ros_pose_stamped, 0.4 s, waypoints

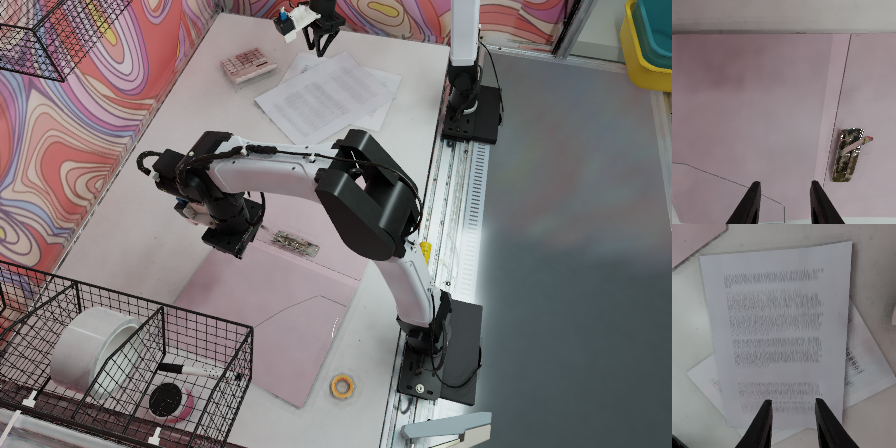R 361 -269 143, 13 20 -97, 78 -62 -3, 31. L 361 238 96, -2 0 -100, -18 -98 0, 35. Camera 101 560 810, 13 -49 -86, -97 -25 0
right_pose: {position: {x: 0.3612, y: -0.2692, z: 0.1431}, orientation: {x: -0.895, y: -0.430, z: -0.101, w: 0.064}}
right_gripper: {position: 0.0313}
left_pose: {position: {x: 0.3611, y: 0.2384, z: 0.0962}, orientation: {x: 0.996, y: -0.089, z: -0.009, w: 0.002}}
left_gripper: {position: 0.0349}

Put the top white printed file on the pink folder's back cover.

right_pose: {position: {x: 0.3614, y: -0.2684, z: 0.1417}, orientation: {x: -0.894, y: -0.432, z: -0.099, w: 0.060}}
right_gripper: {position: 0.0338}
left_pose: {position: {x: 0.3611, y: 0.2381, z: 0.0962}, orientation: {x: 0.996, y: -0.088, z: -0.009, w: 0.002}}
left_gripper: {position: 0.0310}
